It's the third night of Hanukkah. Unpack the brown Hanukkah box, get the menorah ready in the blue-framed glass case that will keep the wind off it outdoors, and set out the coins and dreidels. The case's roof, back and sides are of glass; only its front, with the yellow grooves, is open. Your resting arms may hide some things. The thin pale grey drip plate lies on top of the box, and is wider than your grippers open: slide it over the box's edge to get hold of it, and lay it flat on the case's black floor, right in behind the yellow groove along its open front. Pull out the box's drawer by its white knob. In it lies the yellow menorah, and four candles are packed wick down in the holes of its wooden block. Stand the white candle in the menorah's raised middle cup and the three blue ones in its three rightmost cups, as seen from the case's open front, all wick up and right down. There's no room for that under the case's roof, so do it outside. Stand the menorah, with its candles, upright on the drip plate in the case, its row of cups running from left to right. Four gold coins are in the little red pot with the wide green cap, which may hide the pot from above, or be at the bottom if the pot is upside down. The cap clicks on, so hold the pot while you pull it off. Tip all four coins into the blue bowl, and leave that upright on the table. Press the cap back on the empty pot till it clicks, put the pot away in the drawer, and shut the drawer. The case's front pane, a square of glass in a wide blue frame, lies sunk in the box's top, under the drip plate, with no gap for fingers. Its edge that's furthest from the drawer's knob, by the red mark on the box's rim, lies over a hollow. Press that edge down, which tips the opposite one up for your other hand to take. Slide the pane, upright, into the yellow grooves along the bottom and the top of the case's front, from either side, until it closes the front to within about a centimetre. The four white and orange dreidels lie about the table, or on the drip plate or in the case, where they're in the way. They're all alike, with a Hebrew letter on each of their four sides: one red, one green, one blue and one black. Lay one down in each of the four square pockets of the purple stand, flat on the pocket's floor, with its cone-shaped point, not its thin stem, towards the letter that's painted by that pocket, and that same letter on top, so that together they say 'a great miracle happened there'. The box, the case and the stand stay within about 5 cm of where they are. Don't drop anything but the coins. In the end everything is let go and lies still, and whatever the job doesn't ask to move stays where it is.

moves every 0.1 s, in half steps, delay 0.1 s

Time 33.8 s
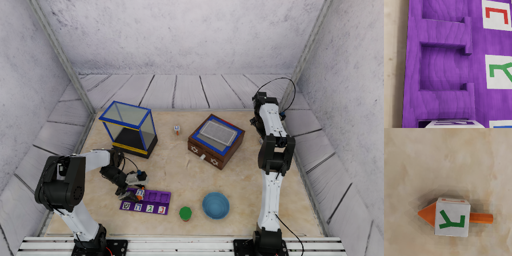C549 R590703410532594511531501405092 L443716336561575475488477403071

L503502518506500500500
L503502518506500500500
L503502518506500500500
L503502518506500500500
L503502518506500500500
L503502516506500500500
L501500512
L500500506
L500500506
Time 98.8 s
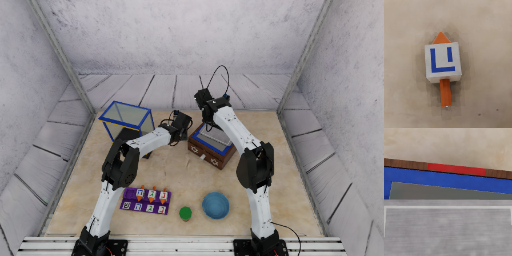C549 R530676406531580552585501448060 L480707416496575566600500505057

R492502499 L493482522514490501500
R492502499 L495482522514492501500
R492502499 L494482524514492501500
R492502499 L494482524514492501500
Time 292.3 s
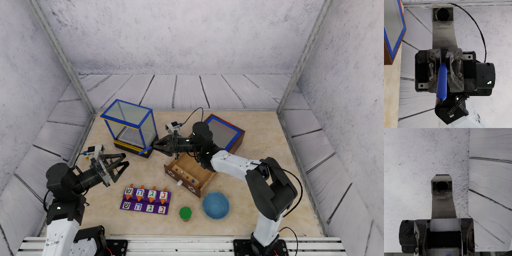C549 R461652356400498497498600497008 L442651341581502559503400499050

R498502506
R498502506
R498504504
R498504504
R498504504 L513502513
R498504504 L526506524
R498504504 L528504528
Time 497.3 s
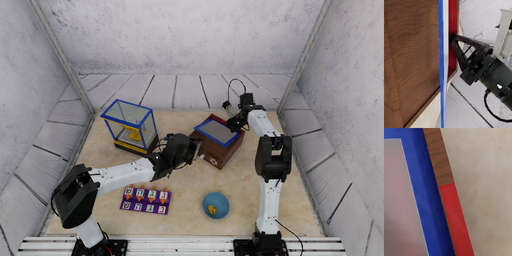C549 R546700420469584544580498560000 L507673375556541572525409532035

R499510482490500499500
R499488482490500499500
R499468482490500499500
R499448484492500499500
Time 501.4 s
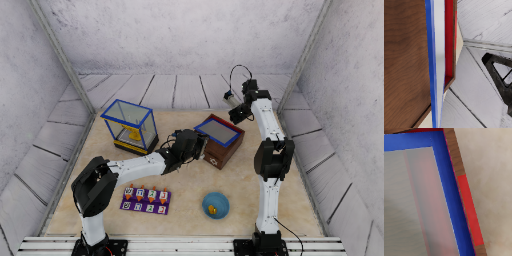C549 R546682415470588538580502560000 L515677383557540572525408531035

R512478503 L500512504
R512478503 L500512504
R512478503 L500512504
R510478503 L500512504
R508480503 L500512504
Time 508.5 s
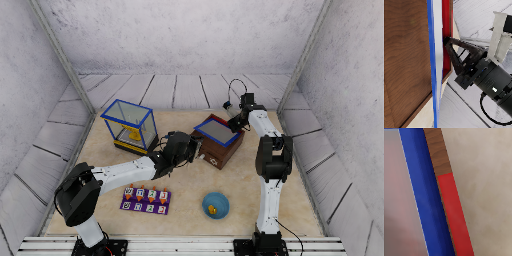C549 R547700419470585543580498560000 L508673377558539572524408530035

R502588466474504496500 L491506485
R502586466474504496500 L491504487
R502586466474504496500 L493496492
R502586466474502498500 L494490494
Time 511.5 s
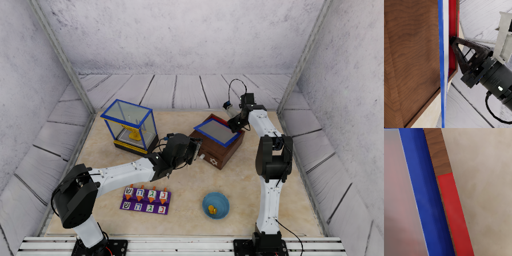C549 R547700419470585543580498560000 L507673375556541572526409532035

R497518488490502501500
R497514490492502501500
R497492492492502501500
R497470492492502501500
R498450494
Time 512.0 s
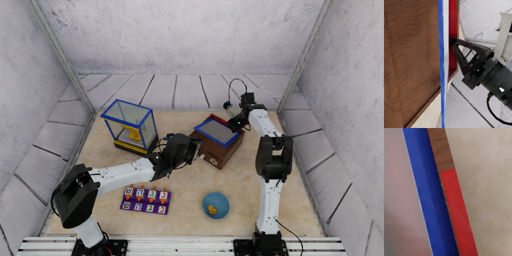C549 R547697418470586542580499560000 L507673375556541572526409532035

R497444492
R497452486492502501500
R497460484490502501500
R497486484488502501500
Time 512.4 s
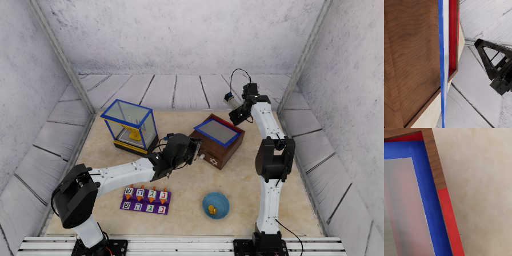C549 R547684419470584545580497560000 L507673375556541572526409532035

R497508486488502501500
R497524486486502499500
R495528490488502501500
R496522496492502501500
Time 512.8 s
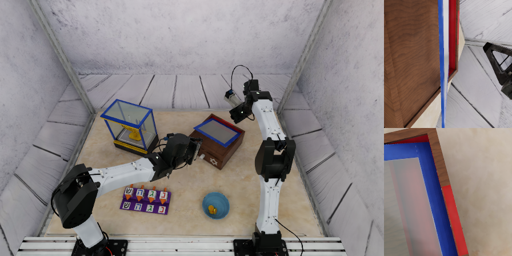C549 R547682418470586542580499560000 L507673375556541572526409532035

R496516498
R496516500
R496516500
R496516500
R496516500
R496516500
R496514500
R496512498
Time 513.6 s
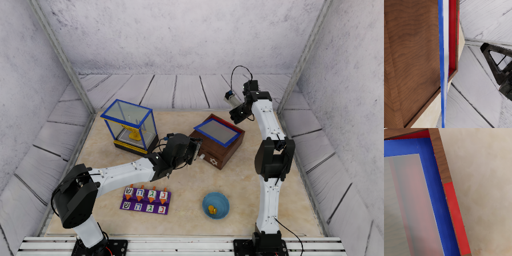C549 R547683418470586541580499560000 L507673375556541572526409532035

R496508498
R496506498
R496506498
R496506498
R496506498
R496506498
R496506498
R496506498
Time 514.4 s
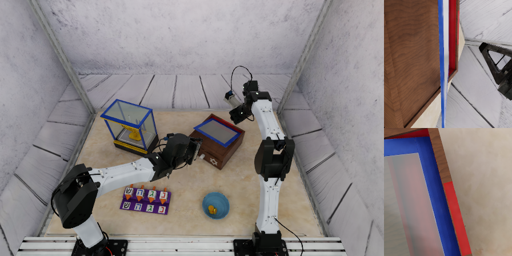C549 R547684418470586541581500559000 L507673375556541572526409532035

R498506498
R498506498
R500506500
R500506500
R500506500 L513512519502500500506
R500506498 L525526538504500498506
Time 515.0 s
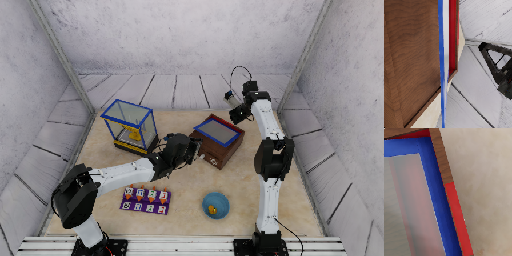C549 R547684418470586541581500559000 L507673375556541572525409532038

R500504498 L536538556
L542540565508502497500
L540520564510502495500
L536502560512502493500
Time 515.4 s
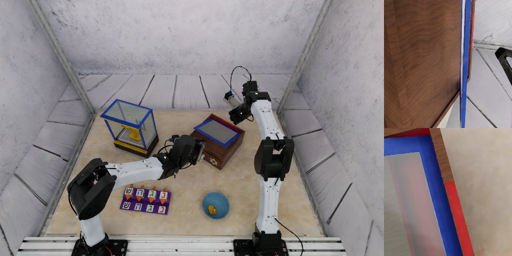C549 R547684417470587540581500559000 L513684381555542572527409532041

L531492550510504493500
L529490544510504493500
L523496539506504496500
L522502537506504498500
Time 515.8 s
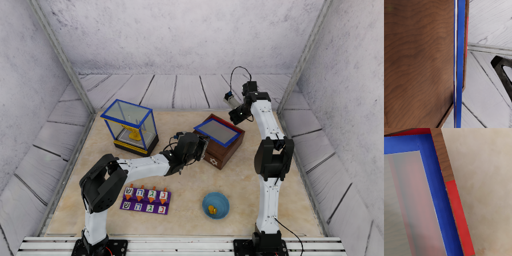C549 R547685417470587540581500559000 L517684386557538573524408530041

L522504535
L522506535
L520506535
L520506537
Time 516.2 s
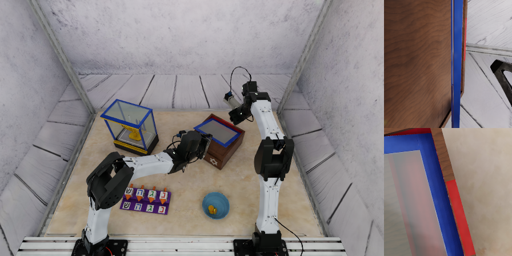C549 R547685417470587540581500559000 L519685390557538573524407529041

L514502529
L509500521
L505500516
L505498516
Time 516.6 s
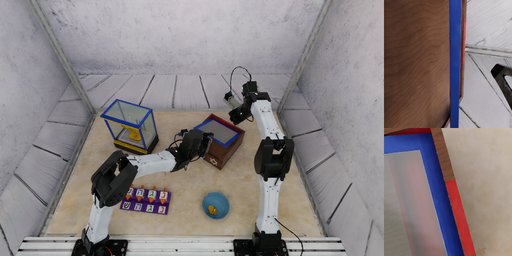C549 R547685417470587540581501559000 L521686392557537573524407529041

L505498516
L505498516
L503500516
L503500516
L503502512
L503502510
L505500508
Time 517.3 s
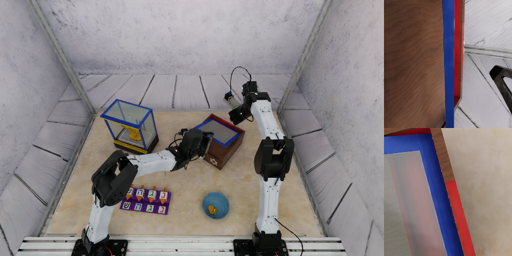C549 R547685417470587540581500559000 L521686392557537573524407528041

L505500508
L505500508
L505500508
L505500508
L503502508
L500502506
hold
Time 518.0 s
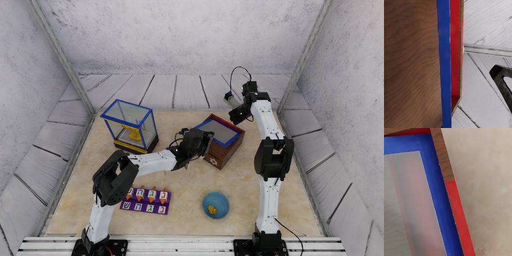C549 R547685417470587540581500559000 L521686393558537573525407528041

hold
hold
hold
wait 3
L500500500500498500460
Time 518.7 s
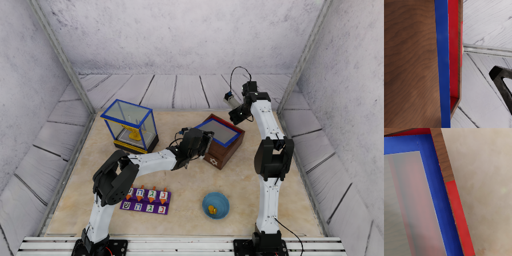C549 R547685417470587540581500559000 L521686393558537573524407527041

L500500500500500500460
L500500500500498500480
hold
hold
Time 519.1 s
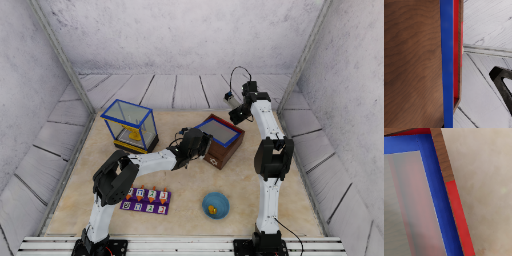C549 R547685417470587540581500559000 L521686393558537573524407528003

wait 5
R507474488 L496490494
R514448475 L491480489
R519422461502498500500 L487464485
R525398452506498500500 L485448481
R505386424530484494540 L480422477
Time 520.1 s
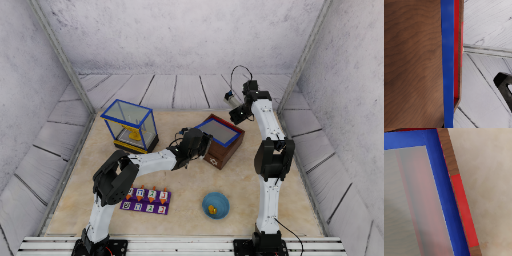C549 R547679414470587539580500560000 L521686393558537573524407528003

R487388399550474491540 L480398475
R485420419544476493531 L475384492500498502497
R487432483540484495507 L473378510502496502497
R471452488558474494500 L453392545501492510497
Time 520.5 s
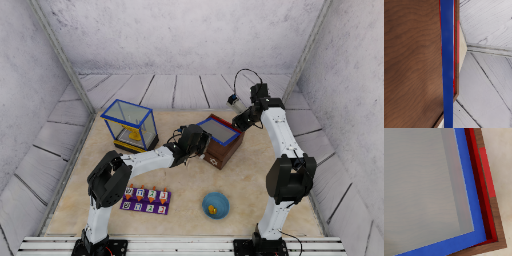C549 R547664398470580552575486565045 L520678392557541571528409531003

R454486441567462488500 L429416575495486518497
R439482388585452484500 L412412560493486522497
R429430392613444485500 L410416532490490525497
R428410414623444486500 L424438467479504523497
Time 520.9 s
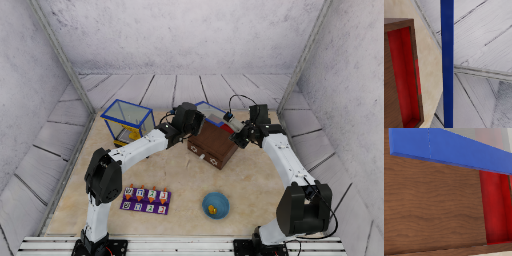C549 R541671378463567565560464571045 L508660406548543577529410532003

R429422422617444486500 L437438420473516518497
R431444486586460490500 L453470391454534503497
R432460540558474494500 L464486382441544486497
R452462559536488498500 L476484411455534483497
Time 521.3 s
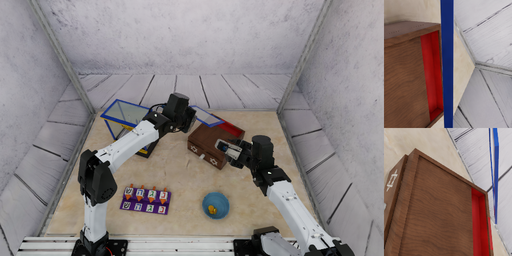C549 R530666369449537578541431560045 L501659397553560560540420545003

R477474546522496499500 L484484439471520488497
R498466524518500501500 L499476452485512491497
R501460516518500503500 L506464462495508490497
R501468514514500501500 L504460470499504490497
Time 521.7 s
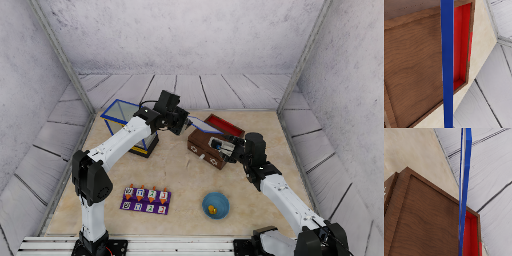C549 R527667373447534578539429558045 L498663393557567548542426553003

R501474512510500501500 L502458476501502492497
R501478510510500501500 L500458476501502492497
R503478510508502501500 L501458478501500492497
R503480510508502501500 L501458478503500492497
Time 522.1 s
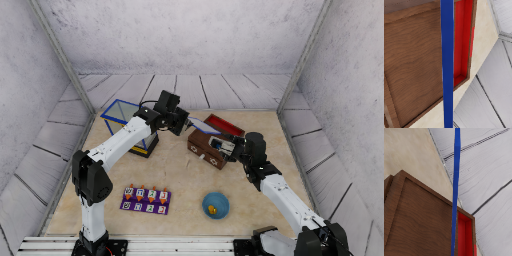C549 R527666374447533578539428557045 L498663392558566547542426553003

R503482508508502499500 L499458480504500494497
R503482508508500499500 L499458480504500494497
R503482508506500500500 L499458478504500494497
R503482508506500502500 L501458478504500494497
R503482508506502502500 L499458480504500494497
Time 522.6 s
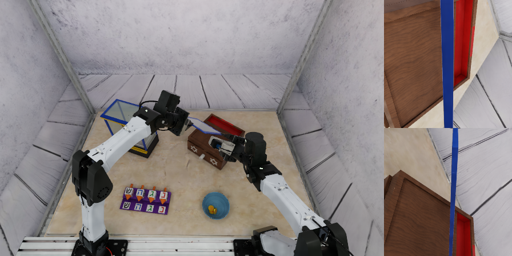C549 R527666374447533578539427557045 L498663392558567547542426553003

R501482508506502502500 L499458480504500494497
R503482508506502502500 L499458480503500492497
R503482508506502502500 L499458480504500494497
R503482508506500502500 L499458480504500494497
R503482508506500502500 L499458480504500494497
R501482508506500502500 L499456480503500492497
R501482508506500502500 L499458480504500494497
R503482508506500502500 L501458480504500494497
R503482508506500502500 L501462482504500494497
R501482508506500502500 L501464482504500494497
R503482508506500502500 L501462482504500494497
R503482508506502502500 L501462482504500494497
R501482508506500502500 L501462482504500494497
R503482508506500502500 L501462482504500494497
R503482508506500502500 L501462482504500494497
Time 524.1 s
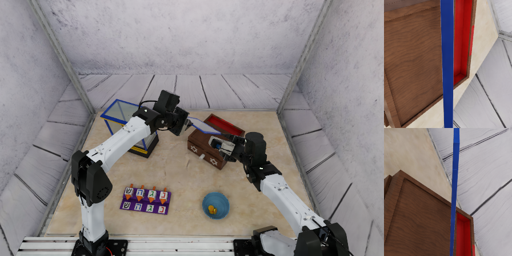C549 R527666374447533578539427557045 L498662392559566547541426553003

R501482508506500502500 L501466486504500494497
R503482508506500502500 L501480492
R503482508506502502500
R503482508506500502500 L500508502
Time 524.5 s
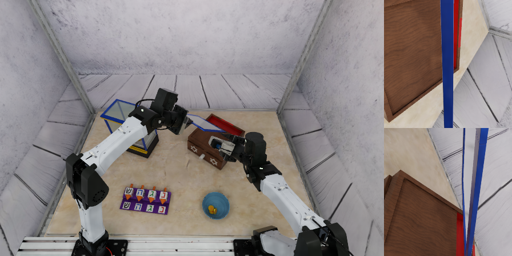C549 R527666374447533578539427557045 L498656390560563548539424551003

R501482508506500502500 L502510502
R501482508506500502500 L502510502
R493478520510500501506 L502510502
R486474533512500501506 L502510502
R481476541512500501500 L502510502
R479478545512502501500 L502510502
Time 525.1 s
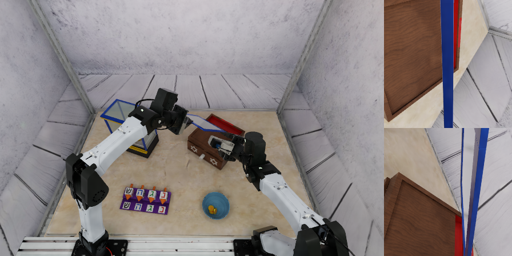C549 R525667375446532578538427557051 L498656390560563548539424551003

R483476543512502501500 L502510502
R485474541512504501500 L502510502
R485476543510504501500 L502510502
R485478541510502501500 L502510502
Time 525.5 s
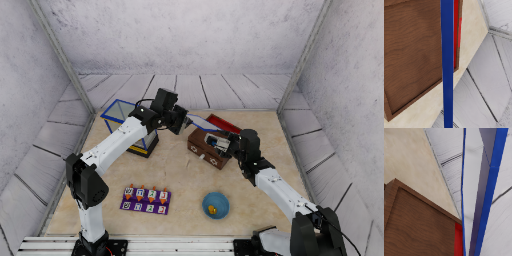C549 R523667379447531578538426555051 L498656390561563548539424551003

R485480543510502503500 L500510502
R485482541508502503500 L500510502
R488480533508502503500 L500510502
R492476527508502503500 L500510502
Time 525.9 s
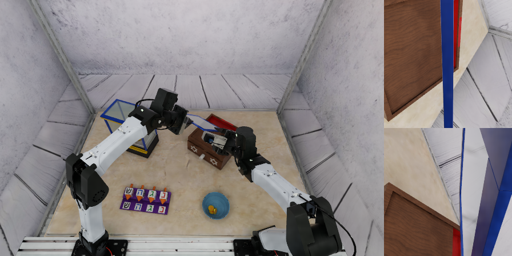C549 R520668383446531578538426555051 L498656389561563548539424551003

R497474520508504503500 L500508502
R497476518508504503500 L500508502
R497478518506502504500 L500508502
R497478516506502504500 L500508502
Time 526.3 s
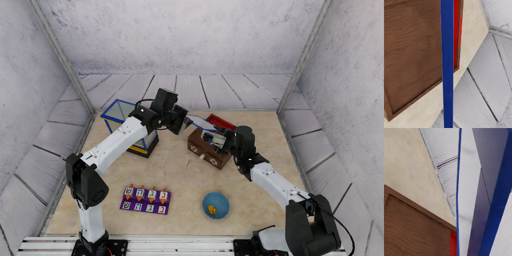C549 R520668384447530579538425554051 L498656389561563548539424552003

R497480516506502504500 L500508502
R499480518506502504500 L500506502
R497480516506502504500 L500504502
R497480516504502504500 L502504504
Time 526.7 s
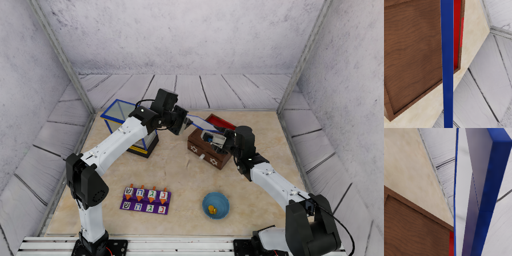C549 R520668384447530579538425554051 L498657389560564548539424552003

R499482516 L502502504
R499482516 L502504504
R499482516 L502504504
R499482516 L502504504
R499482516 L500504504
R499486514 L502504504
R501492510 L500504504
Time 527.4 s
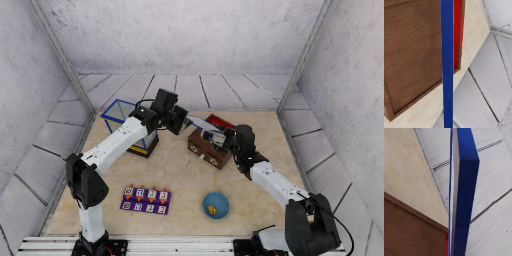C549 R520666385447528580539424553051 L498657389560564548539424552003

R500498506 L500502504
R500498504 L502504504
R500498504 L502504504
R502498504 L502504504
R500498504 L500502504
L500502504
L502502504
L502502504
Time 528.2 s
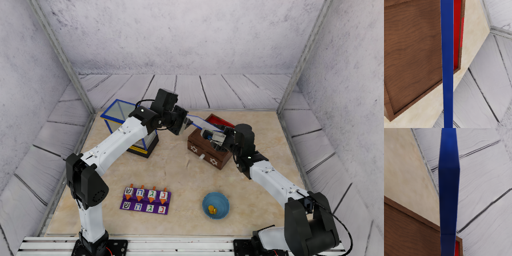C549 R520666385447528580539425553051 L498657389560564548539424552003

R500496502502500500460 L502502504
R500496502502500500460 L500502504
R502498500502500500468 L500502504
R502500500500500500488 L500502504
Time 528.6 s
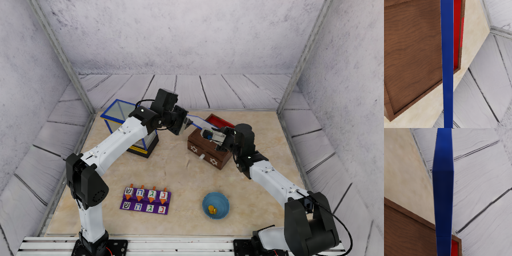C549 R520665386447528580539424552003 L498657390561563548539424552003

R502498500 L500506502
L500506502
L500506502
L500506502
L500506502
L500506502
L500506502
L500504502
L500504502
L500504502
L500504502
L500504500
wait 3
L500502500500500502527
L500502500500500502527
L498502500500500502520
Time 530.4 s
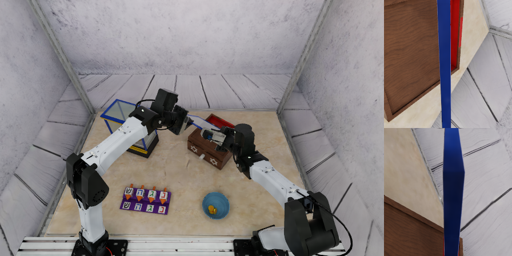C549 R520666385447529580539425553003 L498657390561563548539424552029

R500494502
R500492502
R500492502
R498492502 L492496495
R498492502 L487490491
R498492502 L470474478
R500492502 L453456463
R500492502 L428440447507502508510
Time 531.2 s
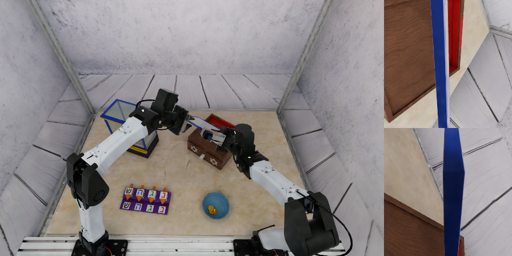C549 R520666386447529580539425553003 L498657389561564547540424552029

R500494502 L408426434517504513510
R500494502 L379434428534506528506
R500494502 L363452427547510541500
R464500476489490517497 L351470430556512552500
